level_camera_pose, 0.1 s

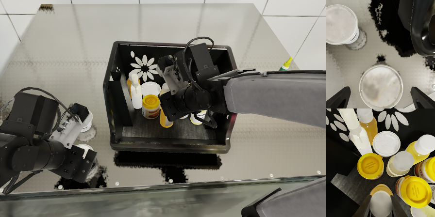R 41 467 408, -34 78 53, 84 0 54, 27. L -181 507 268, 19 87 45, 92 0 -39, 92. Camera 556, 4 76 64, 100 -5 0
R510617352466578553584500554027 L455627317519587545592500461092

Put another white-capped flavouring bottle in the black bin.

R510616355466576555585500553000 L455629318519587546592500461092
